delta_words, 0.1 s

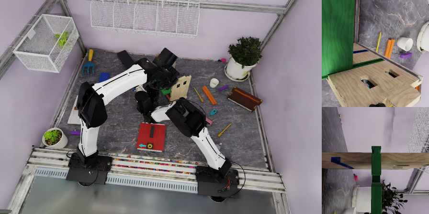R 4 765 593, 43 0 90, 0 -100 1, 8. L 87 682 542, 51 78 37, 62 -63 46, 0. Camera 888, 2 87 50, 100 -2 0

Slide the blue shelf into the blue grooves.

R right 6 away 4 tipaway 0 close 2 L down 1 tipaway 0
